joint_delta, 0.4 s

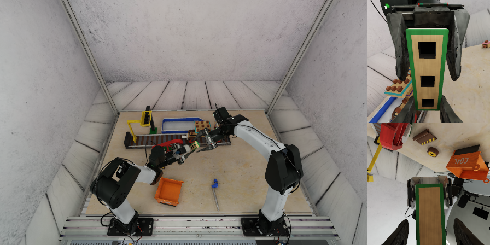R joints 26 107 92 -55 -59 87, 304 1 219, -21 85 -48, -82 -42 -39, 56. L joints -29 95 29 67 34 24, 312 22 183, 45 -89 0, -82 -41 -40, 31. Camera -125 54 880, 66 1 -75, 0 -100 -1

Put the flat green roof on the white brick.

R501489488515512511496 L500500500500500500469
